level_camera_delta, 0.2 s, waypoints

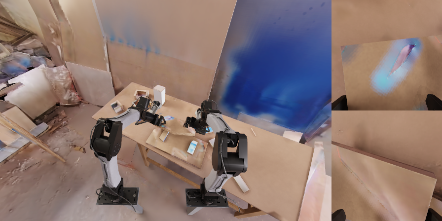R 152 724 490, -37 88 31, 89 43 -17, 92. L -52 729 558, 60 74 30, 73 -36 -58, 92. Camera 835, -1 75 66, 100 1 0

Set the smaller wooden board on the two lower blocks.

R492481474513501508499 L530479450503519486500
